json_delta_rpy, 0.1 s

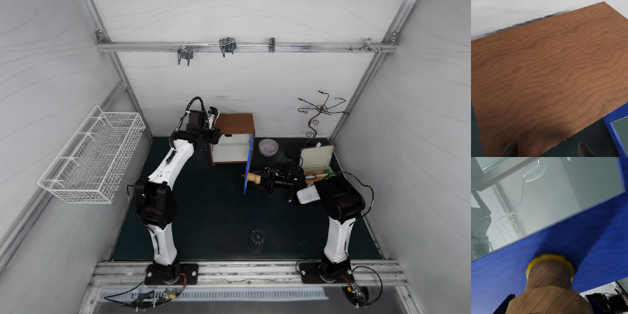R 363 -38 138, 21 98 -3, -42 6 -90, 54. L 532 146 267, 73 -36 -57, -44 -90 1, 47. Camera -130 65 883, 64 -1 -77, -1 -100 1

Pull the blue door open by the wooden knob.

{"right": {"position": {"x": 8.2, "y": -10.1, "z": 0.9}, "rotation": {"roll": 0.2, "pitch": -0.4, "yaw": 0.5}, "grip": 0.15}, "left": {"position": {"x": -23.1, "y": -1.9, "z": -14.5}, "rotation": {"roll": 0.7, "pitch": 2.7, "yaw": -3.7}, "grip": 0.93}}
